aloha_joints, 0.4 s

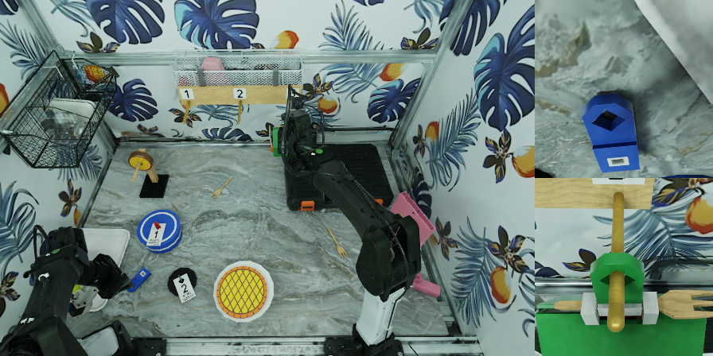R joints 25 105 98 -20 25 10, 520 -140 298, 90 -2 -44, -1 -100 2, 47. L joints 33 63 36 -53 17 -112, 181 345 66, 25 -18 -95, 65 76 2, 49. Camera -127 -58 898, 63 0 -78, -1 -100 0
[0.581, 1.100, 0.620, -0.932, 0.292, -1.958, 0.52, 0.441, 1.830, 1.707, -0.353, 0.430, 0.166, 0.50]

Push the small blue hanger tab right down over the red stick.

[0.584, 1.073, 0.607, -0.930, 0.339, -1.979, 0.51, 0.441, 1.830, 1.707, -0.353, 0.430, 0.166, 0.51]
